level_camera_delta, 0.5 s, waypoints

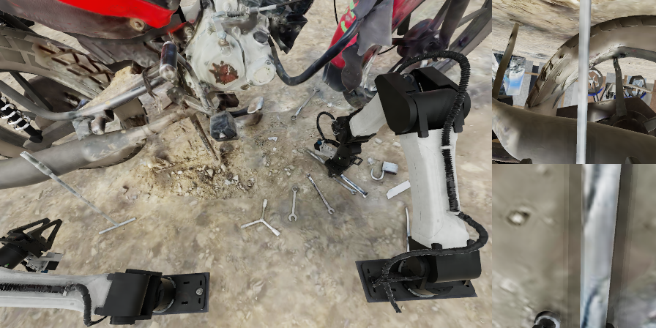R 248 745 402, -6 100 0, 78 5 62, 34. L -655 528 176, 20 38 90, -98 16 15, 54. Camera 761, -11 84 53, 99 13 0

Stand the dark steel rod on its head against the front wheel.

R494510518507500502466 L501497499499500499501
